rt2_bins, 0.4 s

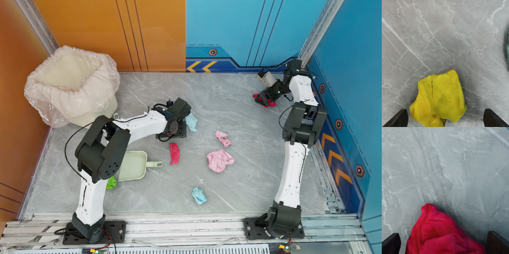R 582 -380 29, 41 35 -84, 67 -74 2, 92. L 389 53 20, 40 1 -92, 3 -100 1, 78. Camera -110 1 851, 53 -3 -85, -3 -100 2

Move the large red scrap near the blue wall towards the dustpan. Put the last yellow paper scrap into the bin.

0 128 128 126 128 128 128 0 128 128 125 129 128 128 38
